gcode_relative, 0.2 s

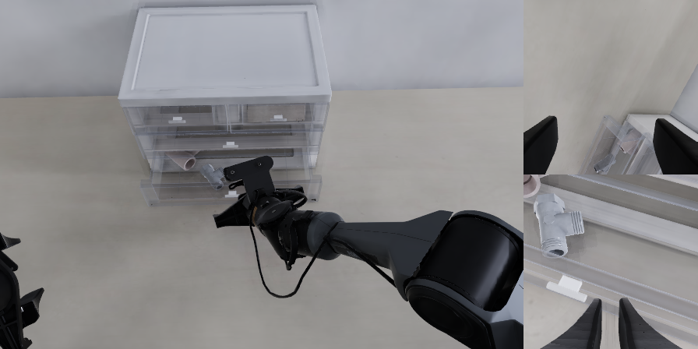R 402 44 42, 66 23 -71, 34 -94 1, 10. L 208 348 190, 60 9 -79, 72 36 59, 67. Camera 12 32 697, 56 -1 -83, -2 -100 0

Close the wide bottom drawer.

T1 G91 G1 X11.1 Y0.3 Z-0.8 A0.4 B-1.0 C-1.5 S11.1
T2 G91 G1 X0.0 Y0.0 Z0.0 A0.0 B0.0 C0.0 S66.9
